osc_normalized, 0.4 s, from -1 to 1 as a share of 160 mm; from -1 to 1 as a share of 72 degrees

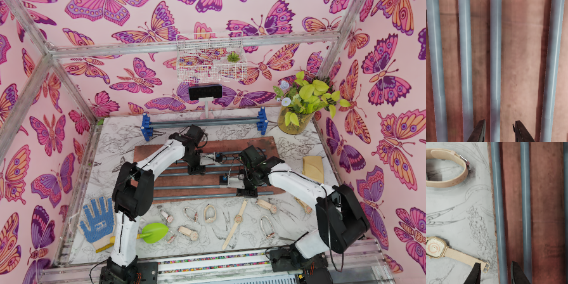R 252 -117 78, 8 38 -92, 99 -10 5, 29. L 370 18 47, -2 -33 -94, -100 3 1, 30. Camera -97 1 943, 56 -4 -83, -8 -100 -1

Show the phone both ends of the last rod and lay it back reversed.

[0.201, 0.099, -0.109, -0.040, 0.037, -0.005, 0.36, -0.212, 0.623, -0.070, 0.026, -0.004, -0.010, 0.36]
